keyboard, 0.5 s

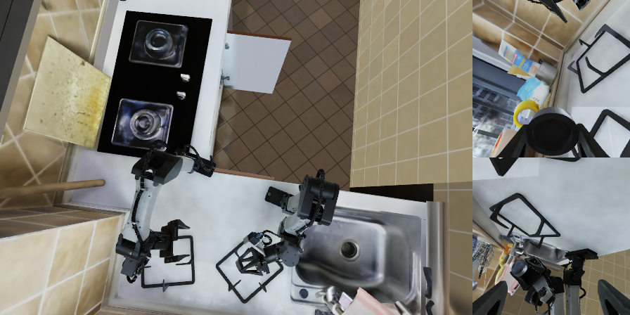R -183 883 -176, 66 74 -17, -8 29 95, 91. L 22 899 -261, -94 5 -35, -14 86 49, 47. Camera 1070, 0 99 15, 100 0 0

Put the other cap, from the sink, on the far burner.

R> r1 L> a56 r8 w36 k18 e12 l3 x43
